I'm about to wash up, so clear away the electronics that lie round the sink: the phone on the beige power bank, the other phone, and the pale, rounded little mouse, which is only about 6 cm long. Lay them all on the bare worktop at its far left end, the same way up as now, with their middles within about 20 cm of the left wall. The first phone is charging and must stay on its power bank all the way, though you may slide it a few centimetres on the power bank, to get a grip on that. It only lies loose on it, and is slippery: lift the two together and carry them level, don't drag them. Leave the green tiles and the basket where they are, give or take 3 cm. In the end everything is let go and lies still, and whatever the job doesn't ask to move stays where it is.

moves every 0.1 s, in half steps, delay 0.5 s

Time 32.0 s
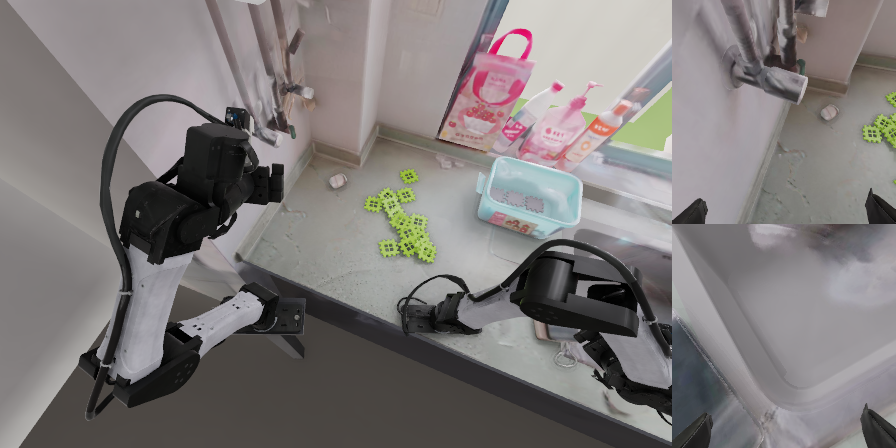C561 R655693273549572549561511422090 L460616344505559580599505489092

R605472373494498473500
R583464403492498472500
R565458425492496474500
R542452457492496479500
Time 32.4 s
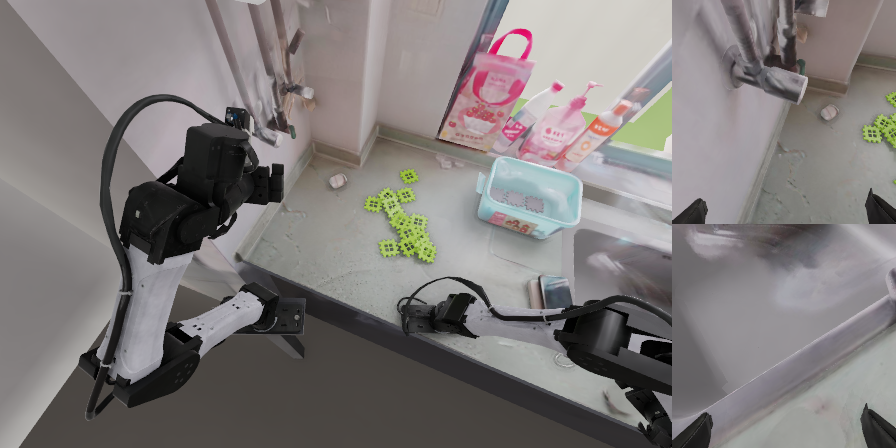C561 R673699250554569548557511419090 L460616344505559580599505489092

R530452474490496478500
R518452485492496480500
R515452486492496480500
R515452486492496480500
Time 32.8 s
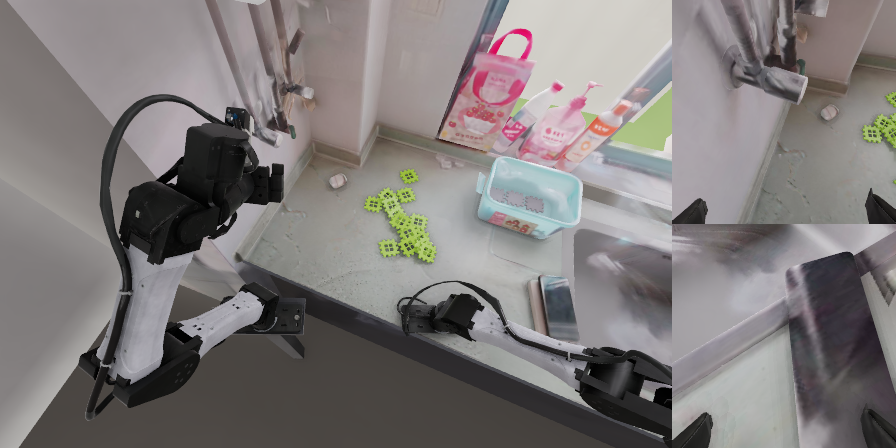C561 R687703232558566548556511418090 L460616344505559580599505489092

R515452486491496482500
R513456487492496485500
R510458489494498487500
R506472494496498492500
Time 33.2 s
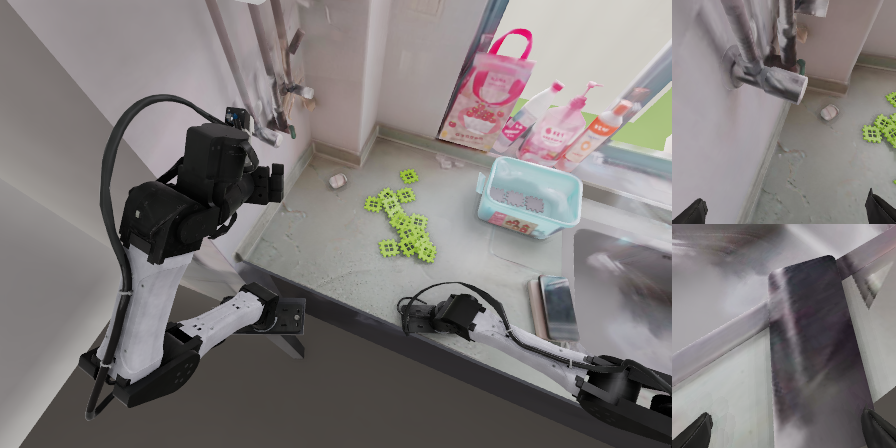C561 R690703230558566548556510418090 L460616344505559580599505489092

R503482499
R503484499
R499492502
R500492500
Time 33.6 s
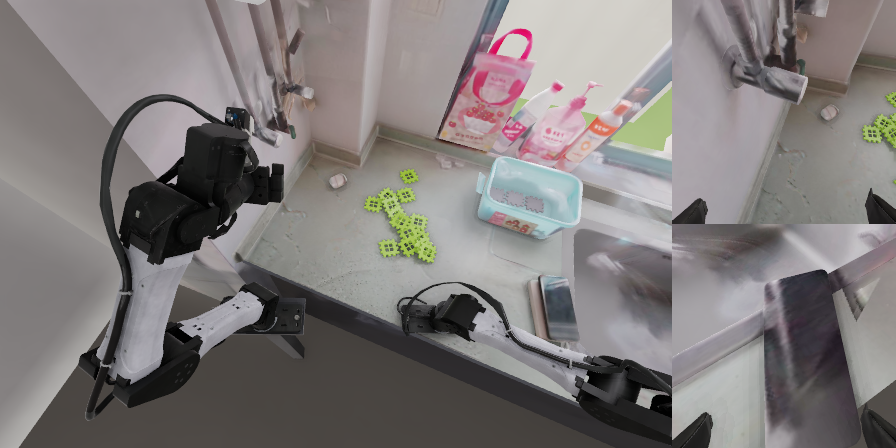C561 R691700228561563547558505419090 L460616344505559580599505489092

R500492500
R500492500
R500496500
hold
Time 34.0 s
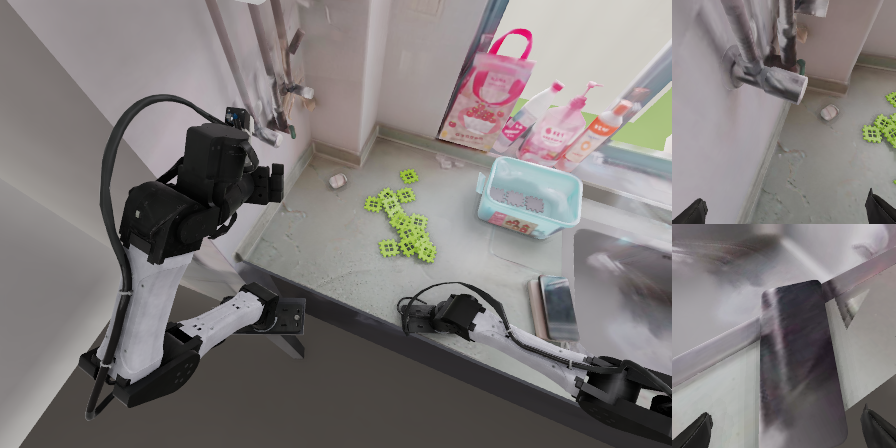C561 R692699228562562547558503419090 L460616344505559580599505489092

hold
hold
hold
hold
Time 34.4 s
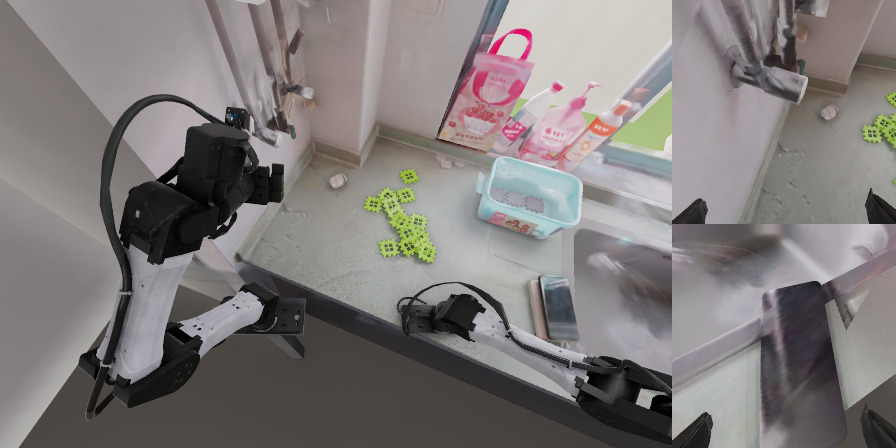C561 R692698228562562547558503419090 L460616344505559580599505489092

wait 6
R516510503506498496500
R532516506510494489500
R547528511513492485500
R549564525518492491500
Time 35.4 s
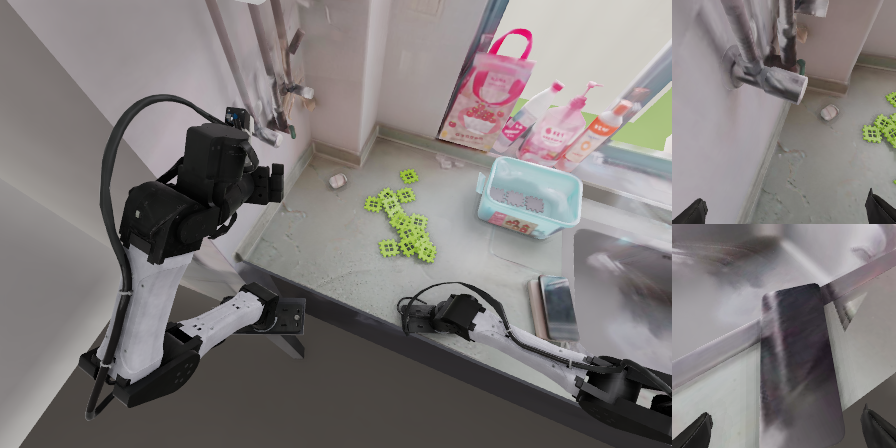C561 R692697228563562547558502419090 L460616344505559580599505489092

R542592537521494501500
R543590548517496506500
R541576549513498504500
R537570546513498506500
R517572537515500511500
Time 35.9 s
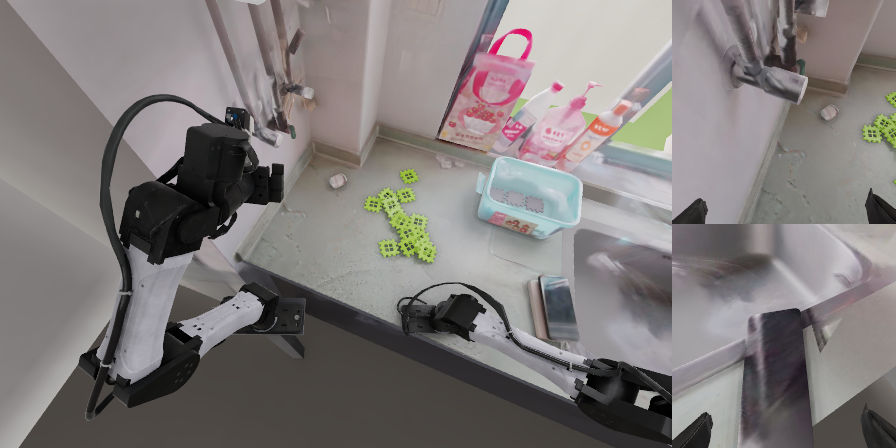C561 R697692225568557547559495420090 L460616344505559580599505489092

R506566525515500511500
R501564517513500511500
R499564516513500511500
R499562516511500510500
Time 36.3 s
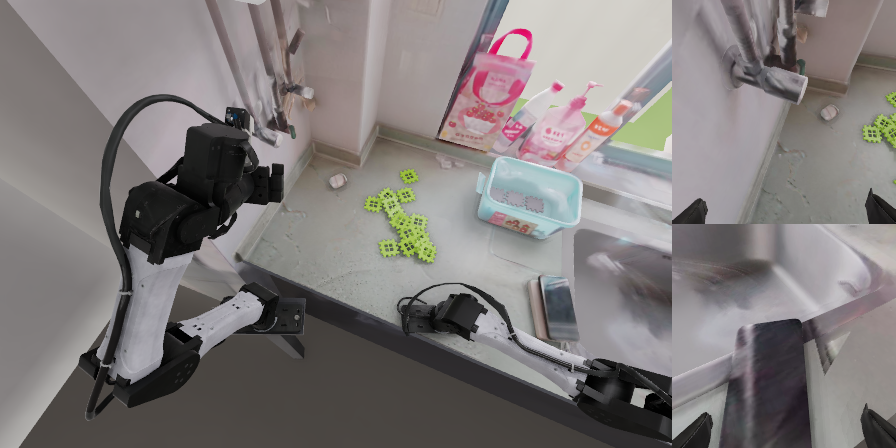C561 R704698229569554549561494421090 L460616344505559580599505489092

R499560516511500510500
R499554515510500509500
R499540515508500507500
R501520509
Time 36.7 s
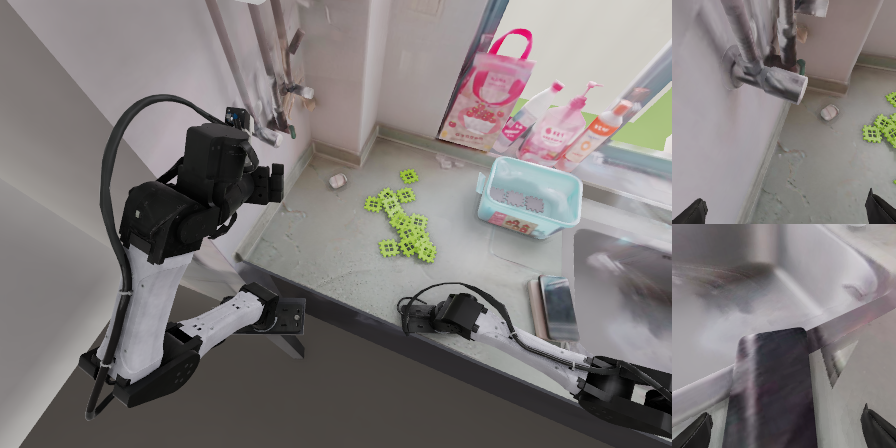C561 R705699231568553550561496421090 L460616344505559580599505489092

R501502504
hold
hold
hold
